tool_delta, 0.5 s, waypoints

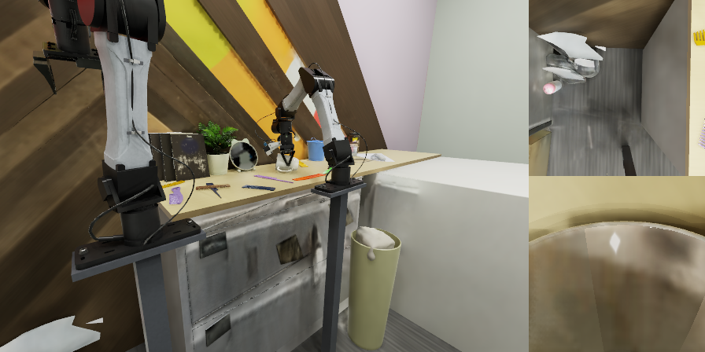R 112 186 1108, 7 100 -2, 5 2 100, 80. L -432 -79 577, -27 90 35, 78 0 62, 92. Camera 230, 0 22 97, 100 1 0

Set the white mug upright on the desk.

R492503448493533505459 L500500500
